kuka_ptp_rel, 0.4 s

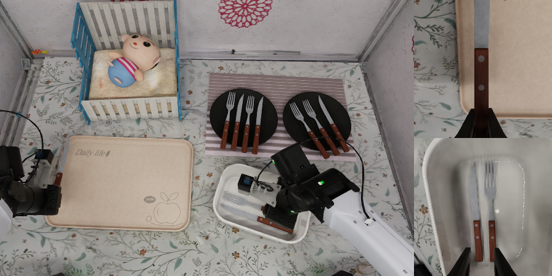R joints 26 74 51 -56 -9 -39, 203 -173 97, 11 23 -97, 92 -39 1, 29. L joints 18 71 43 -48 5 19, 227 362 76, 26 -1 -97, -4 -100 0, 14. Camera 5 0 858, 45 -3 -89, -1 -100 3

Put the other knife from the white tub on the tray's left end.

R: PTP_REL {A1 0.16, A2 -0.51, A3 -0.20, A4 -0.84, A5 0.97, A6 -1.89}
R: GRIP(28.3)
L: PTP_REL {A1 -0.17, A2 -0.08, A3 -0.23, A4 0.34, A5 -0.06, A6 -0.47}
L: GRIP(0.0)
